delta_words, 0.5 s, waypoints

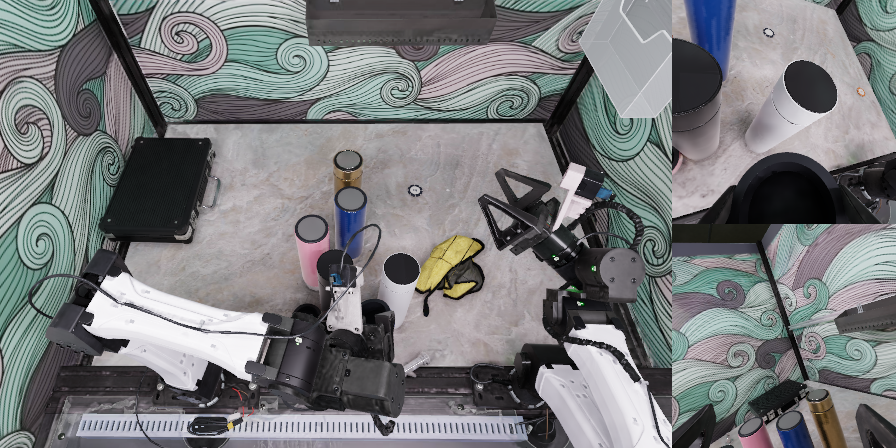R 238 497 389, -72 -34 61, 52 33 79, 94. L 46 622 234, 42 59 69, 90 -38 -22, 63. Camera 858, -1 83 55, 100 1 0

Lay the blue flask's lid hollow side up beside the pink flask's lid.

R right 28 up 30 away 43 tipnear 33 ccw 10 tipleft 19 open 1 L left 42 down 199 away 26 tipaway 15 ccw 5 tipleft 20 close 16
